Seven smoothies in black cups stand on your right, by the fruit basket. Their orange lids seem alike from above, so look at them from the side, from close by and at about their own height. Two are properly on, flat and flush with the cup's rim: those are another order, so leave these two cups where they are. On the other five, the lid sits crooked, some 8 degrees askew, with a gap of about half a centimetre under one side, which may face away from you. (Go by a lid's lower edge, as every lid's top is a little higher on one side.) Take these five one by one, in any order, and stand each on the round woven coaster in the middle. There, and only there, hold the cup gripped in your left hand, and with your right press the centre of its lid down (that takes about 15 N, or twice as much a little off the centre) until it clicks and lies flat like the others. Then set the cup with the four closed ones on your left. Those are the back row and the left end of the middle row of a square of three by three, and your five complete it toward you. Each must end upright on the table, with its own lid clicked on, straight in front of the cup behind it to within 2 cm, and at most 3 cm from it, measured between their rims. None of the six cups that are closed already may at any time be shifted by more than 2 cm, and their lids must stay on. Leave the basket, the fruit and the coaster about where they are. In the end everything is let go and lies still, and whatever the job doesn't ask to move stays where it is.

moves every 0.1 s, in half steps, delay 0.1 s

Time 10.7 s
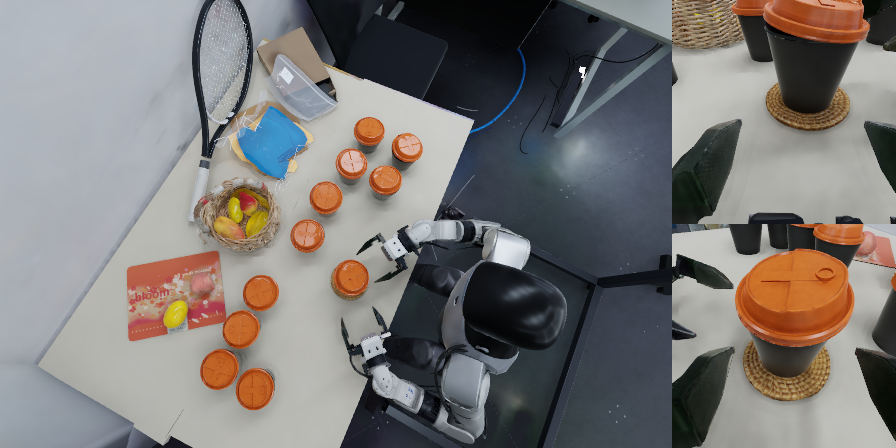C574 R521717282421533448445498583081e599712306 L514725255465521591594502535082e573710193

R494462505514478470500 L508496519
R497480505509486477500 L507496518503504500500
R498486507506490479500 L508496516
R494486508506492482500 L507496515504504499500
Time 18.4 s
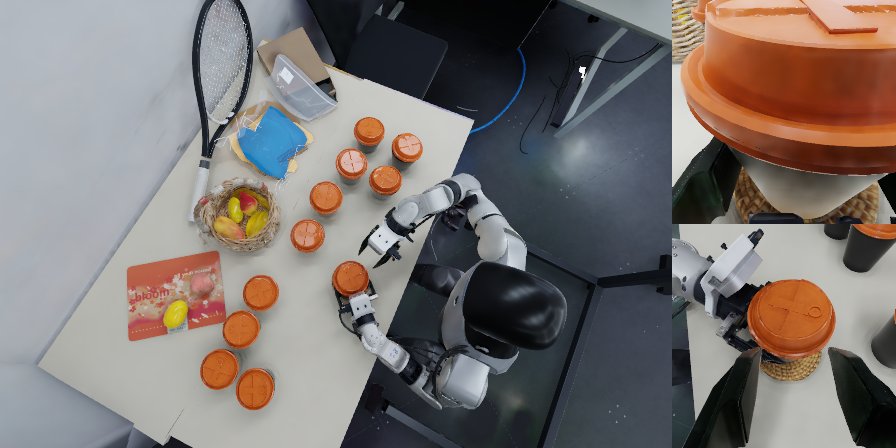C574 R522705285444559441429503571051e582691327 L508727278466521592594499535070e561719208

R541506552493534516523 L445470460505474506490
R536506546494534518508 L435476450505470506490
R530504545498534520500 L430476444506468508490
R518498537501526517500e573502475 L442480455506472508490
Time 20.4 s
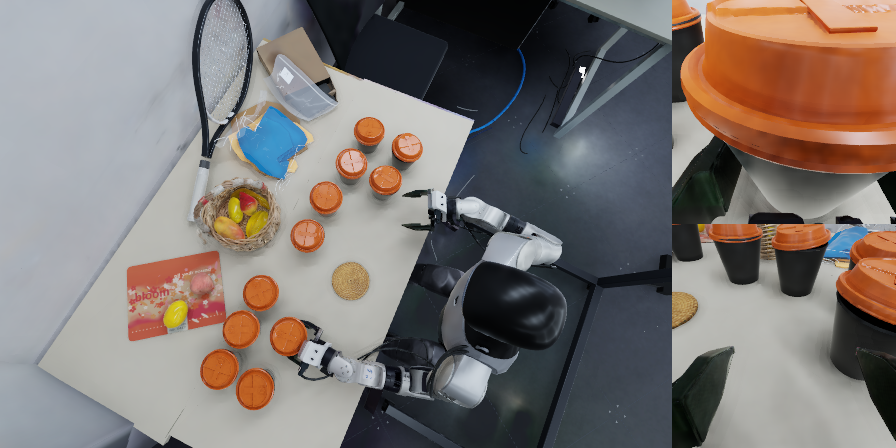C574 R548721324404526508509501600081e628699293 L467727240413522544545499589070e553719211

R521522535501520504500 L460476468501482510490
R520518530503518503500 L464478470501484510490
R519516529503516503500 L468478474499486511490
R514510517501510502500 L476476484499490511490
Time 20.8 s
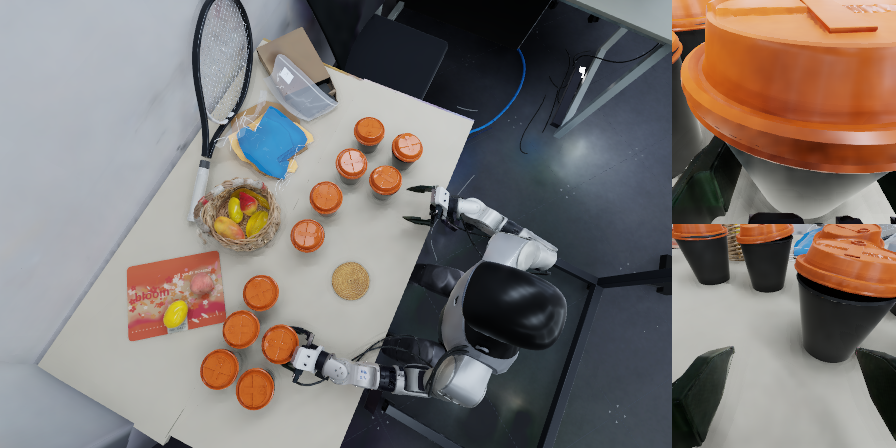C574 R551724330404522520521502598081e627702290 L462728235409522536537498593070e550719213

R513510515501510502500 L481478490499494511490
R512510514501508502500 L485482494500496513490
R512508511503508500500 L486482496502498512490
R512508511502506499500 L487480497502498512490
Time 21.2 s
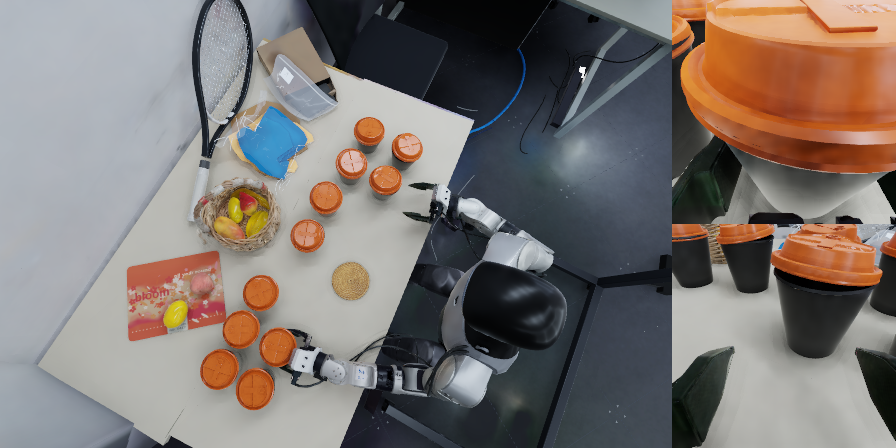C574 R552725334405519526527502596081e626703289 L461730234408522533534499594070e550718213

R511508509502506499500 L490486498501498510490
R511508509502506499500 L492488499499498508490
R511508509502508499500 L492490499501498507490
R512508511503508500500 L493492501
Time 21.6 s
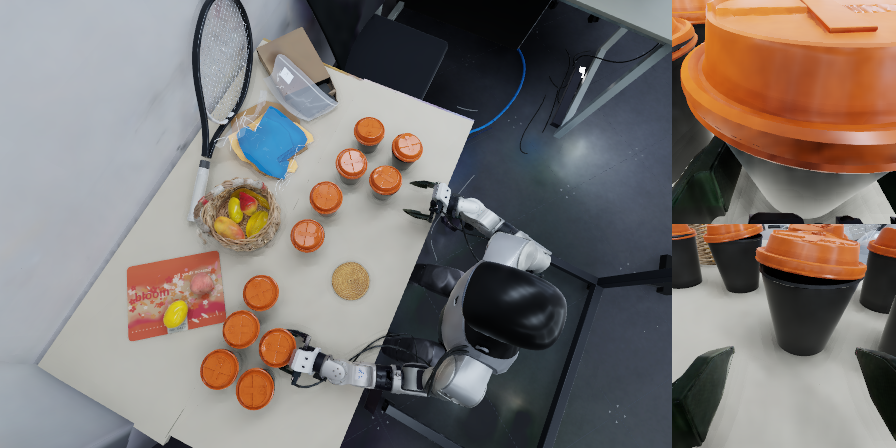C574 R553726336406518530531502595081e625704289 L460730233408519533534500594070e549718213

R511506507 L493490501
R508506501 L494490499
R507504496 L494490499
R506504495 L494490499
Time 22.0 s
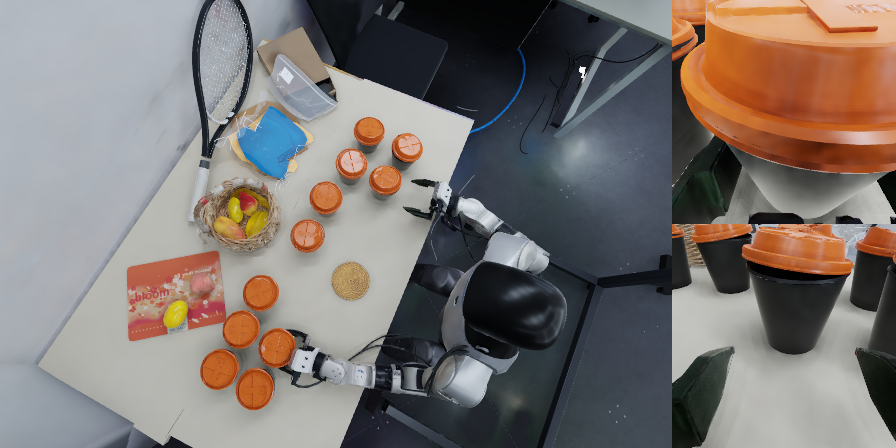C574 R553727338407516533534501594081e624705288 L460730233407518533534500594070e549718213

R506502495 L494490499
R506502495 L496490501
R505502496 L497490500
L497492500
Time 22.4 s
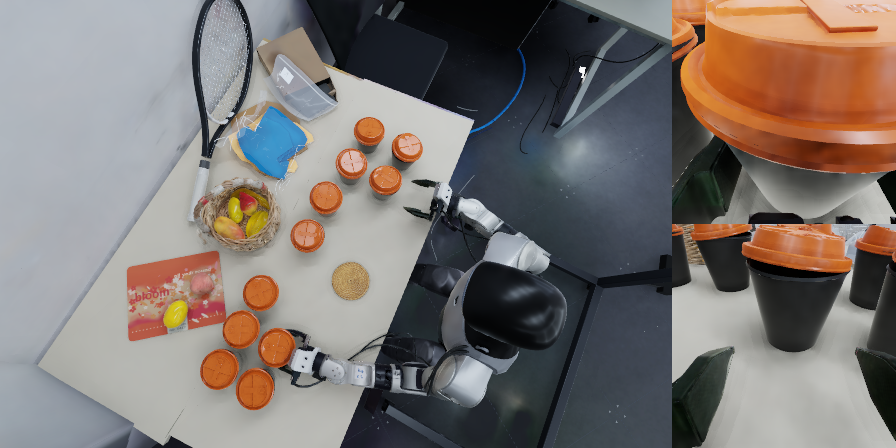C574 R554727337407517533534501594081e624705288 L460730233407519533533500594070e549718214

L497492500
L497492500
L498492501
L498494501
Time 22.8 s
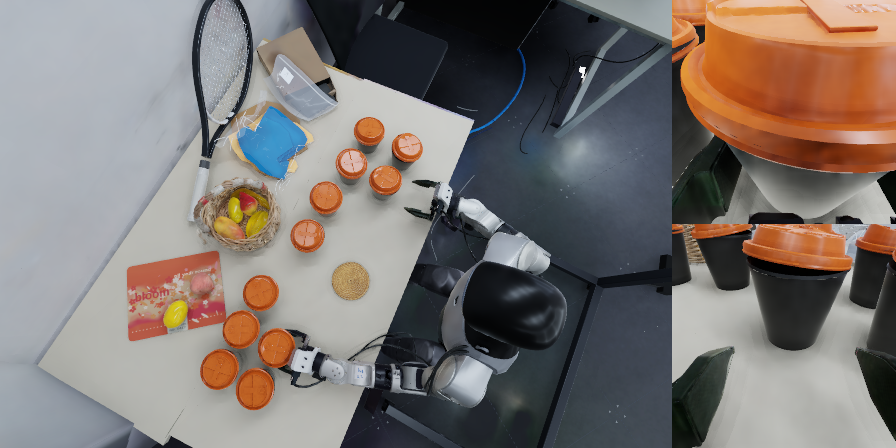C574 R554727337407517533534501594081e624705288 L460730233407518532533500594070e549718214

L498494501
L498494501
hold
hold
hold
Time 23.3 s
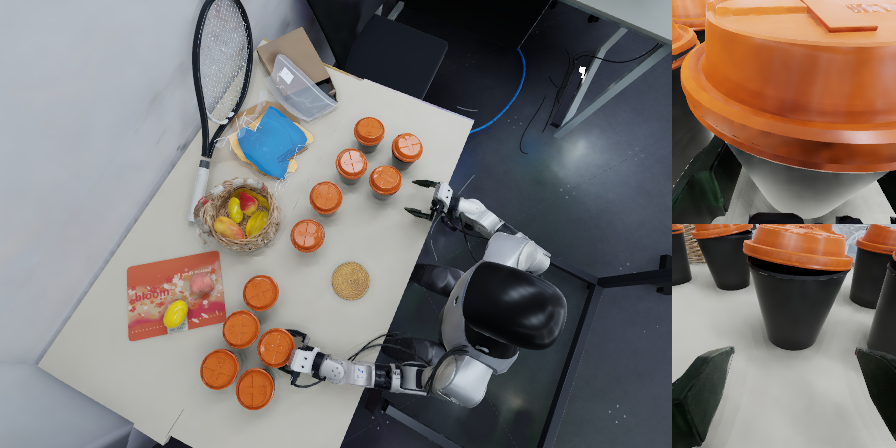C574 R554727337407517533534501594081e624705288 L459729233407518532533500594070e549718214

hold
hold
R482510510 L500502500500500500514
R463520521 L500502500500500500512
R443524529 L506502498500500500509
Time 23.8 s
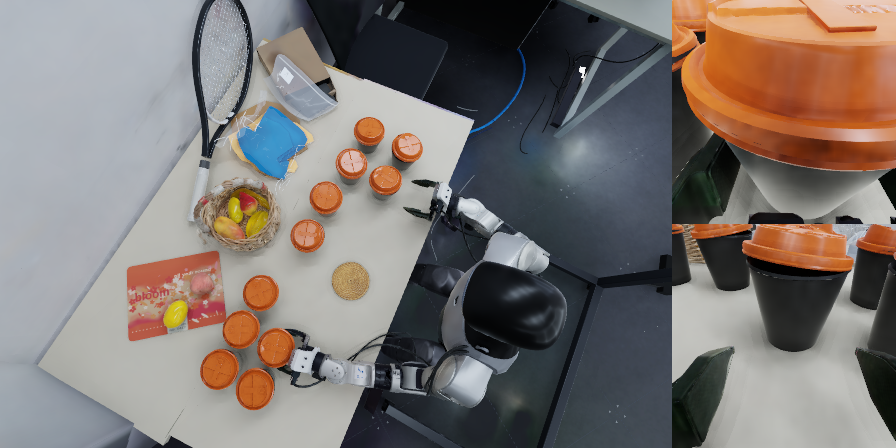C574 R552727338407517533533500594081e623706289 L459729234407517532533500594076e549718214

R436526530 L512504495
R437520527 L522504492
R441516523 L526504491
R451510520 L535502489
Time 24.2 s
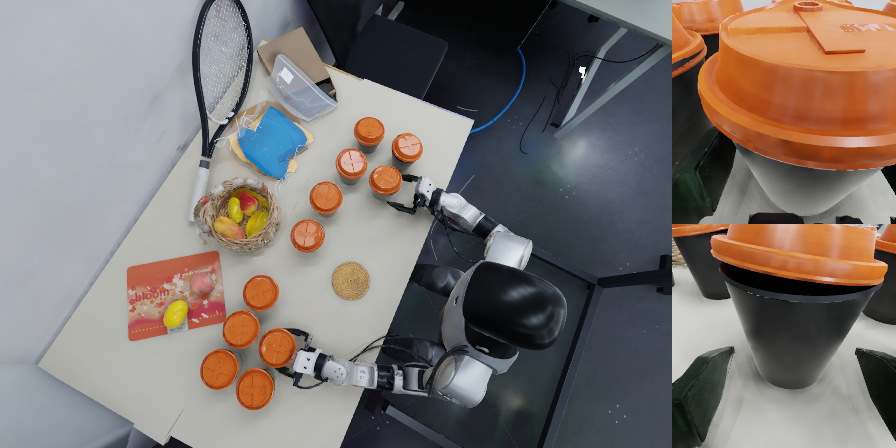C574 R541730343407516533533500594081e615710296 L461728233407517532533501594081e551719213

R458508515 L538500486
R468506511 L539498488
R475504508 L535496489
R485502504 L534496490
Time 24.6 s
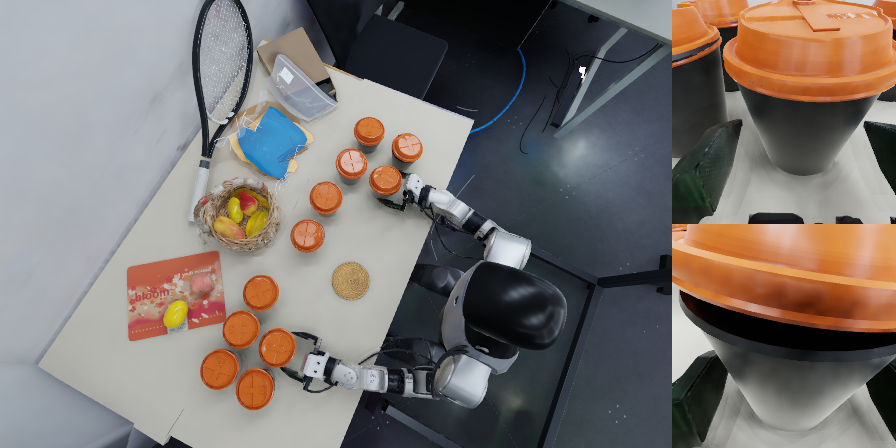C574 R535731346407517533534501594081e610712299 L467728230407517532533502594081e557719211

R490500501 L532498489
R494498499500498500478 L529498491
R496496498500498500478 L526498491
R499496498500498500487 L525498492
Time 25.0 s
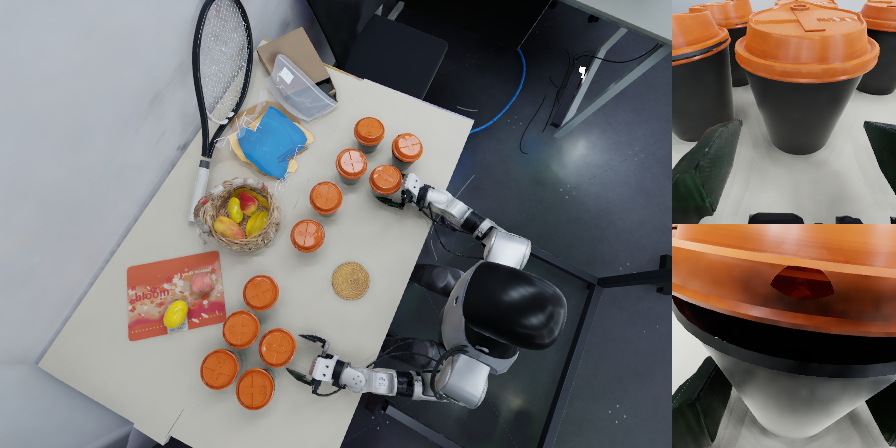C574 R534732346407518533534501594070e609712300 L472727229407517532533502594081e562719210

R499498498500500500492 L524500491
R497488500500500500492 L522500492
R497482500498500501492 L521502491
R497476500 L518502493
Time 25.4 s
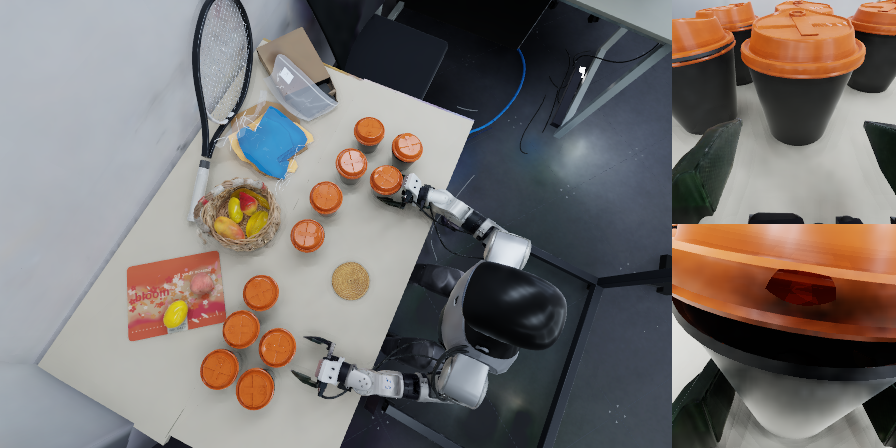C574 R535731345407519533533500594068e610712300 L476726228407516532533502594081e565719209

R495472504 L513504494
R495472504 L510506497
R495474504 L509508495
R497474503 L510508494
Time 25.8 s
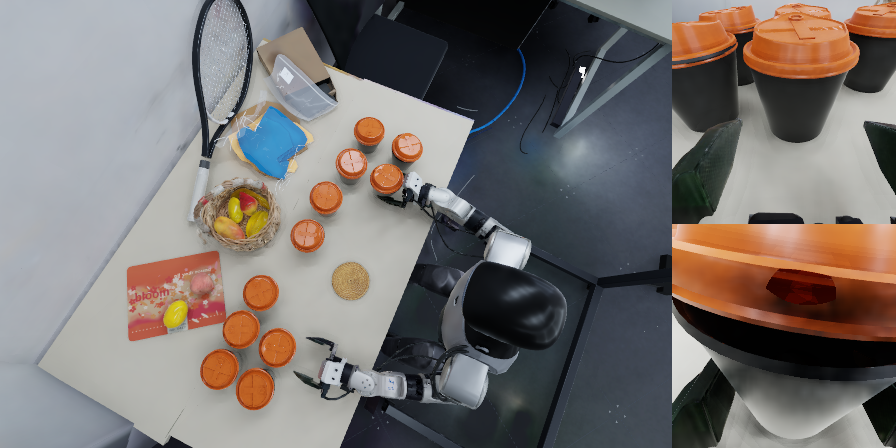C574 R534728345407519532533501594068e611711300 L477725227407516532533502594081e566719209

R497478503 L509508495
R497484503 L509508495
R495490504 L506508495
R497492505 L506510495
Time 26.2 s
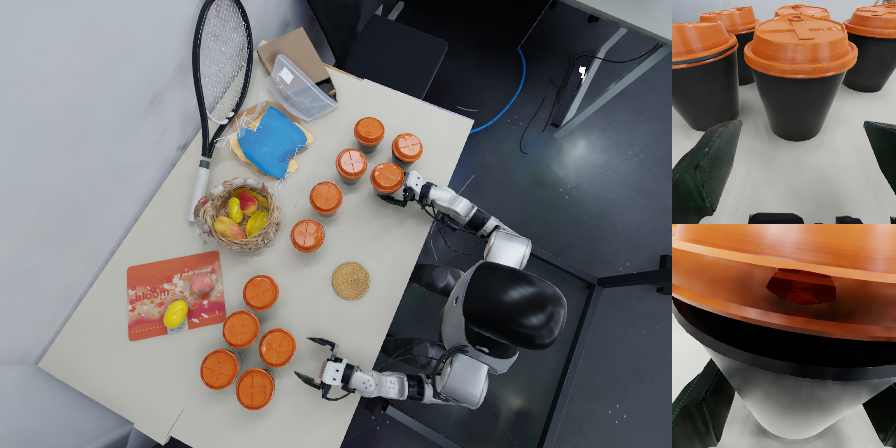C574 R534726345407519532533501594068e611711301 L477725227407516532533502594081e567719208

R497492505 L505510496
R497492505 L505510496
R497494503 L505508496
R498496501 L503506497
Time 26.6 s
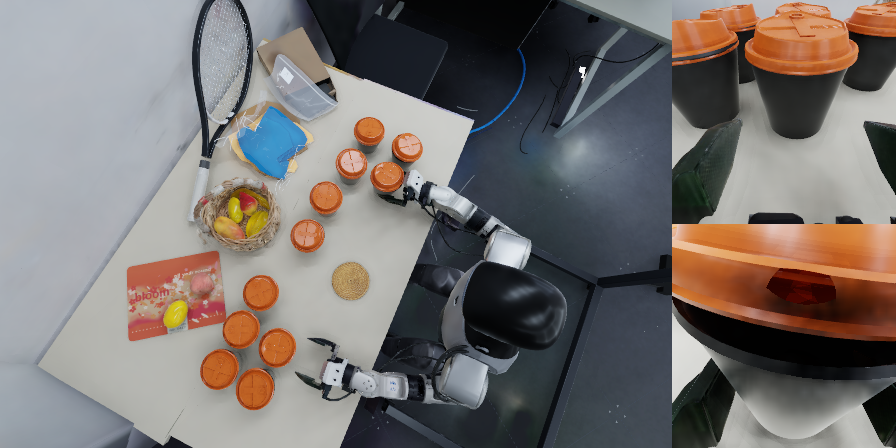C574 R534726346407519532533501594068e611711301 L478725227407517532533501594081e567719208

L502504499
hold
hold
R492498481500494500490 L504500505500504500500
R485498463500490500490 L508500506500506500500
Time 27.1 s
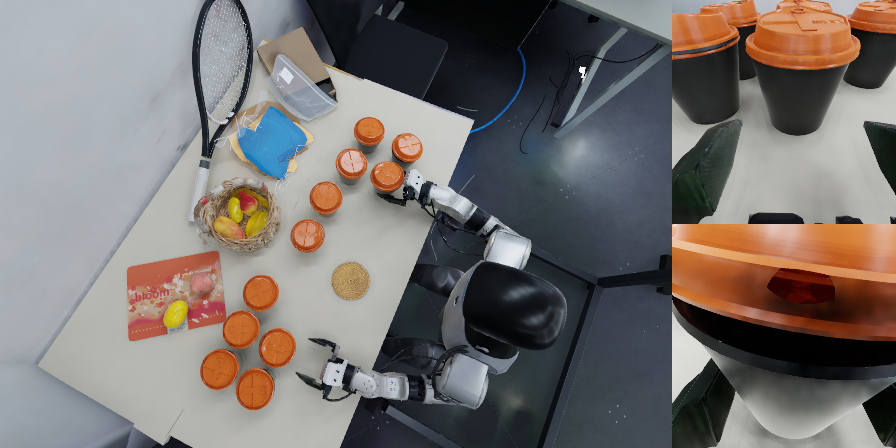C574 R534725346407518533533501594068e611711301 L478726227407517532533500594081e568719208

R477500435500482500490 L512500511500508500500
R475506420502476499490 L513496513498510501500
R480506436502480499490 L510492512500510503500
R478504433502480499490 L512492514500510503500
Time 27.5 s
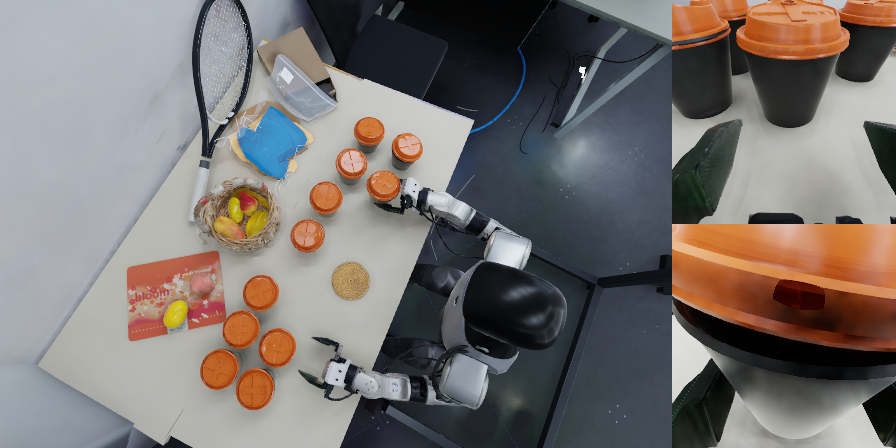C574 R531725337405518524525501597067e612711300 L480727228409519536537500593081e569718208

R476502424500480500490 L512492514500510503500
R472504411500476497490 L513492515500512503500
R471506409500474497490 L514492517500512503500
R473506408500474497490 L515494518500514503500
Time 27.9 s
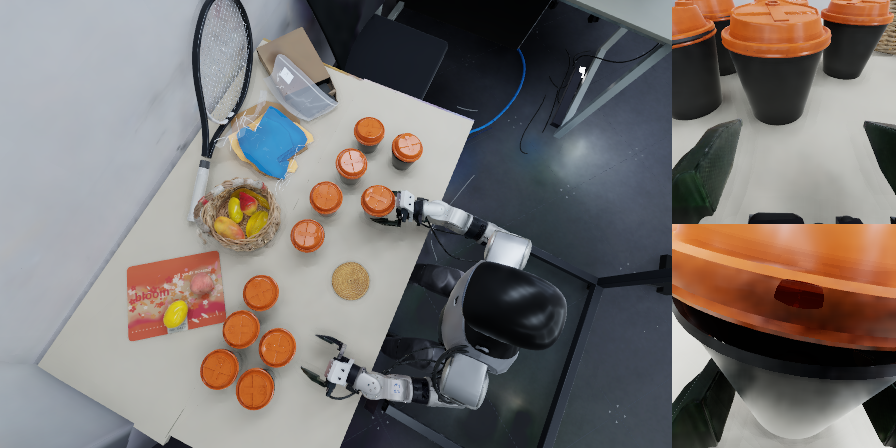C574 R526724325402517512513501599067e612711298 L482727230411518541542499591081e570718207

R471504407500474500490 L518494519500514503500
R479502431500480500490 L513494515500510503500
R478502433500480500490 L513492515500510503500
R476502424500478500490 L515492518500512503500
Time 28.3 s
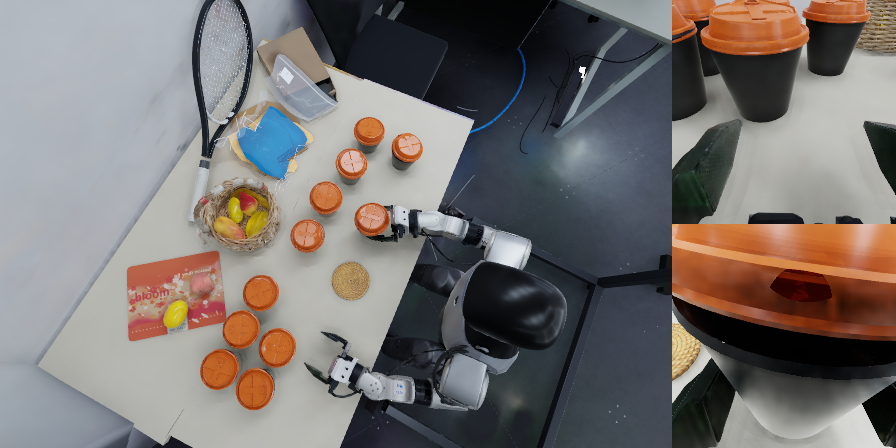C574 R522725313402518500500501600067e610712298 L485726232413518546547499588081e572717206

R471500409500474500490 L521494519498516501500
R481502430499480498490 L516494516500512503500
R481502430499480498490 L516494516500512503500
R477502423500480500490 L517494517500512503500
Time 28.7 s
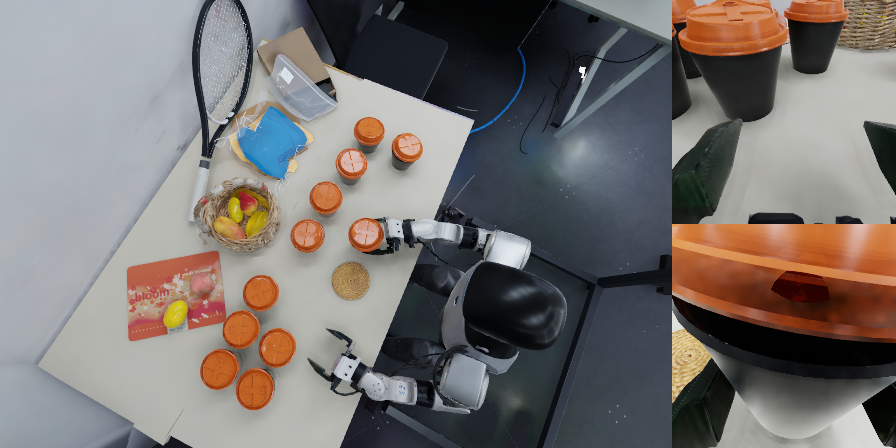C574 R518725302402518489489501599067e607713298 L488726234417518552553500585081e573717204

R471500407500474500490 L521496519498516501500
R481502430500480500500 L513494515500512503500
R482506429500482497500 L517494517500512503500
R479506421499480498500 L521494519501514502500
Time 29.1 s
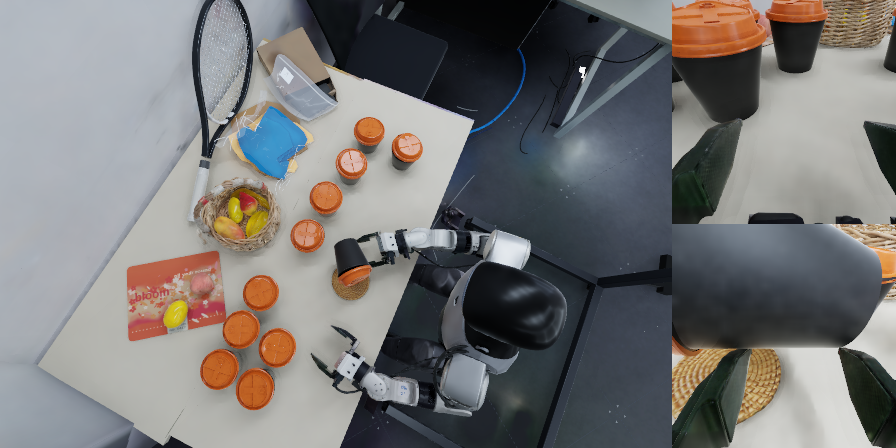C574 R514724291404517478478501597057e603715297 L490726237420518558559500581081e574716203

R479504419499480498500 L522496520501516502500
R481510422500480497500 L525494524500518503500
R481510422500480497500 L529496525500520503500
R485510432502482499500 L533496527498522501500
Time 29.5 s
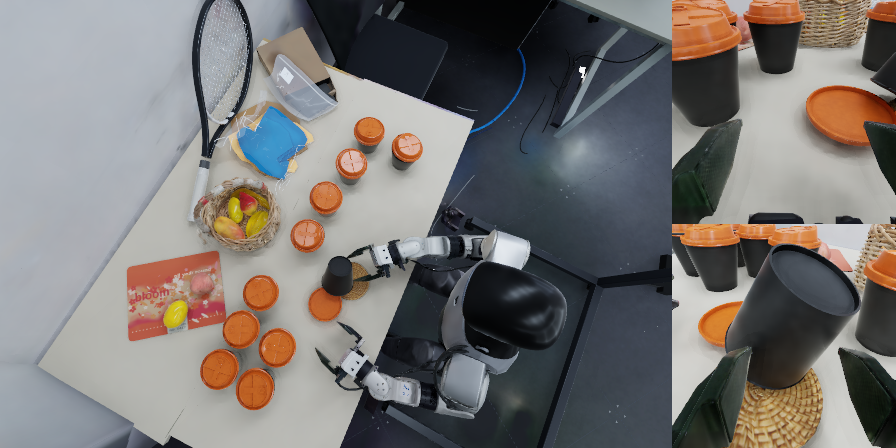C574 R510724280407518469468501595057e599716296 L494726240426518565566500575081e575715202

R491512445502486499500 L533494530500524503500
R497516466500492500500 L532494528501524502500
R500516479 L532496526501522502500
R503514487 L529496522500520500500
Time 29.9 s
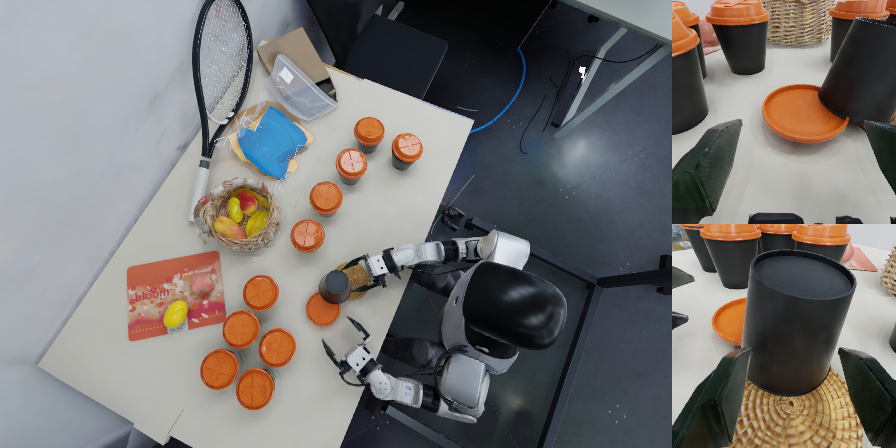C574 R508727274409519464463501593057e595717295 L500725245435518574575500566081e575714201

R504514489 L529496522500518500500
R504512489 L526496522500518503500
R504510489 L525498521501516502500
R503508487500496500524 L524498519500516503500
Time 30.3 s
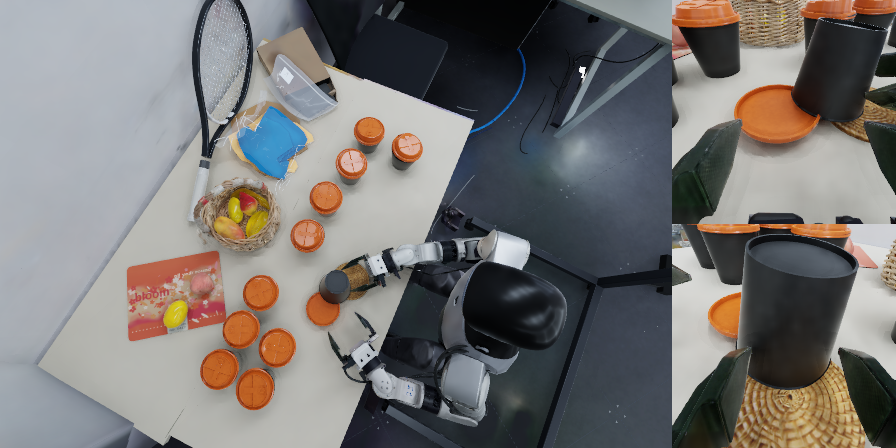C574 R508729275409518464463501593057e596717295 L504725248443517580581500558081e576714200

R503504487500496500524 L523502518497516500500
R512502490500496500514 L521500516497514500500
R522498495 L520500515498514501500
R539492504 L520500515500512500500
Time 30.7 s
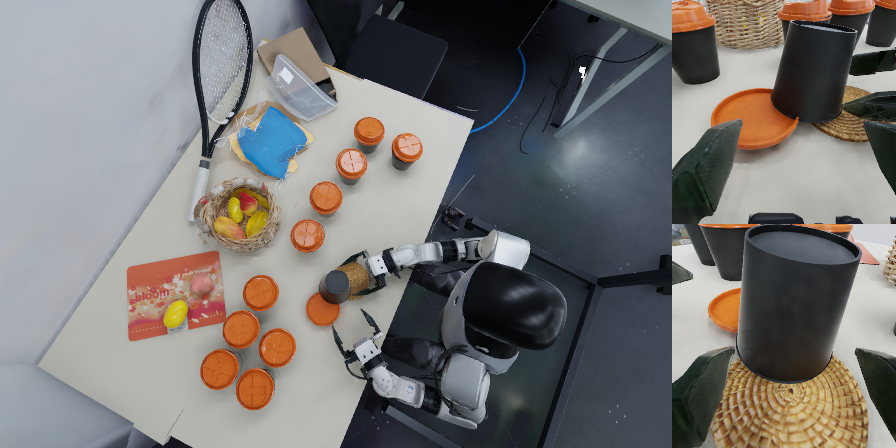C574 R509730275409519463463501593081e597716295 L508725251450517585586500551081e575713199

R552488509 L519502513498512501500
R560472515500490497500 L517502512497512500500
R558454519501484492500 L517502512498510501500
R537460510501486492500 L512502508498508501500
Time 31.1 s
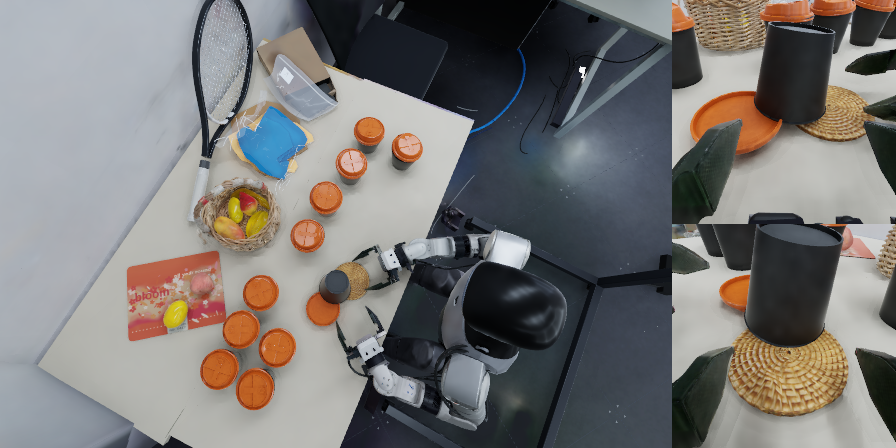C574 R518729279410522462461500592081e604714298 L510725254456517588589500545081e575713198

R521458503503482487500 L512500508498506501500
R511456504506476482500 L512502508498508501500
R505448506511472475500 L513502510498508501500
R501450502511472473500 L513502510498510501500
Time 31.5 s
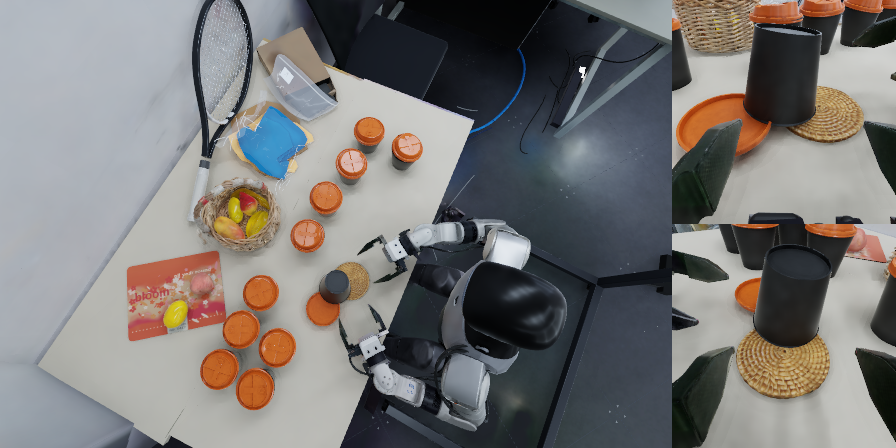C574 R521720282417530453450498587081e603710307 L512724255459516590591499542081e575713198

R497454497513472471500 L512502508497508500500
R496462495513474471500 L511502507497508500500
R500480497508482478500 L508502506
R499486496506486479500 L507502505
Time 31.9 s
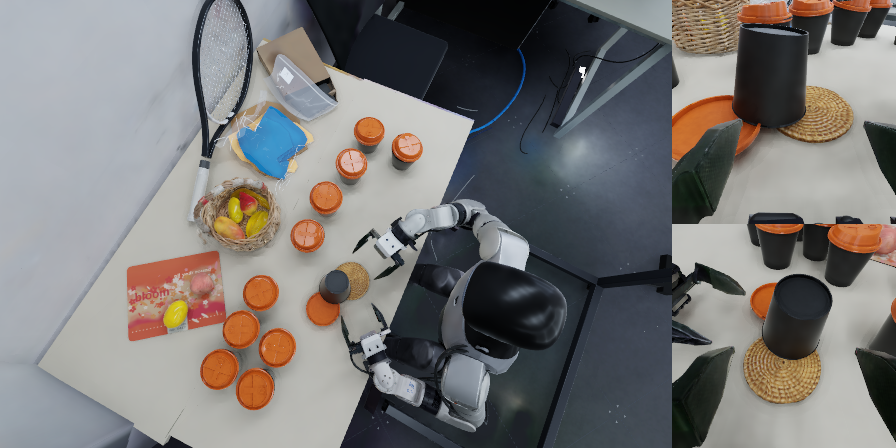C574 R519710282431544443436498577081e588705317 L514725256463517591593499538081e575713198

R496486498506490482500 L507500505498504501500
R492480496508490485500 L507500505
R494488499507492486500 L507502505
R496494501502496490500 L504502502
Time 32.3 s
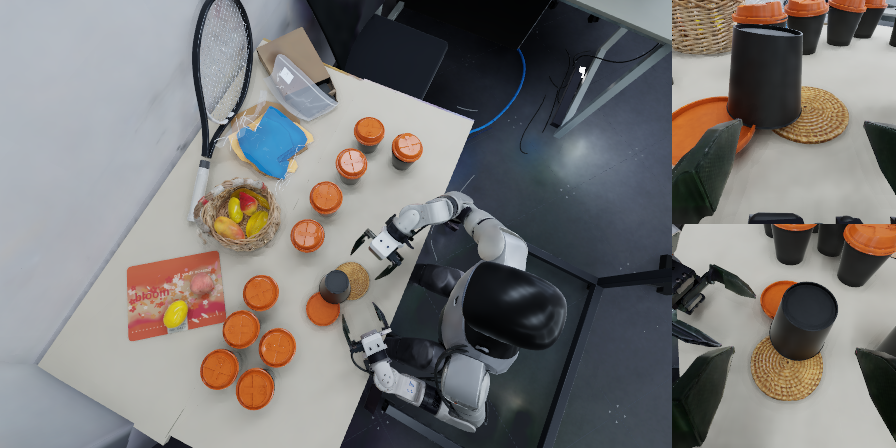C574 R518706281439552441430499572081e579701320 L515724257464517592593499537081e575713198

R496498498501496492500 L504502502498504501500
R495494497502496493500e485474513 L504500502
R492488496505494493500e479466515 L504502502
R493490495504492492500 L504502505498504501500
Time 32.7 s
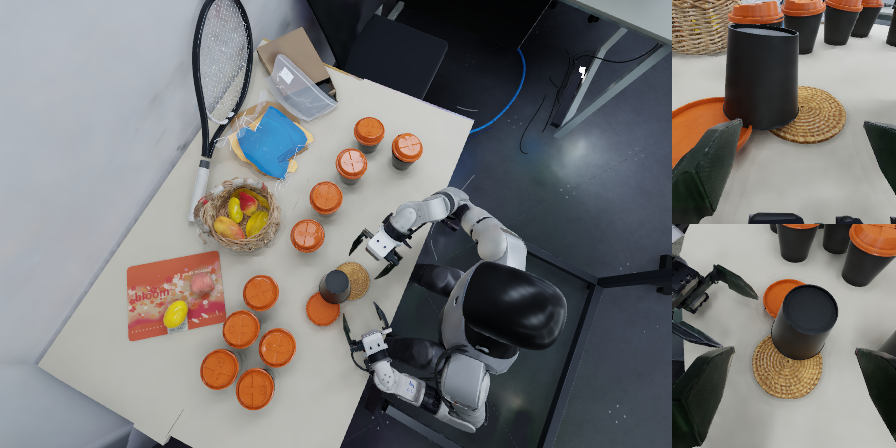C574 R518704281443556440428500569081e575697322 L515724257465517592594499535081e575713197

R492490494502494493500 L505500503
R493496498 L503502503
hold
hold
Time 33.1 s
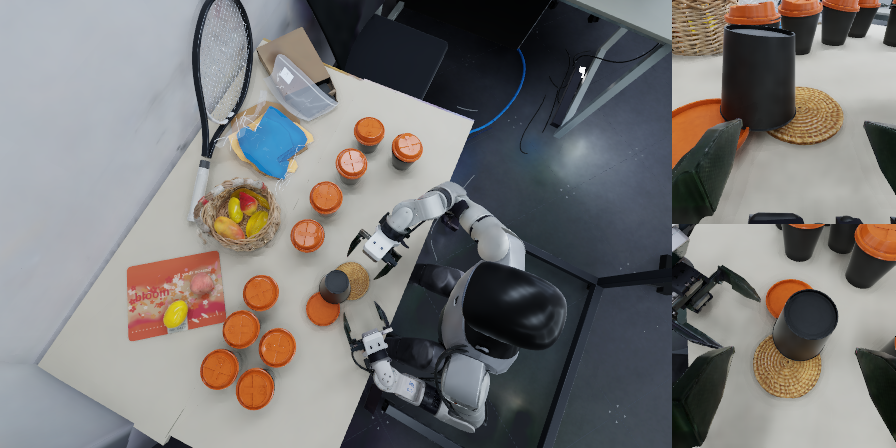C574 R517703280446559439426501567081e572693323 L516724258466517593594499534081e575713197

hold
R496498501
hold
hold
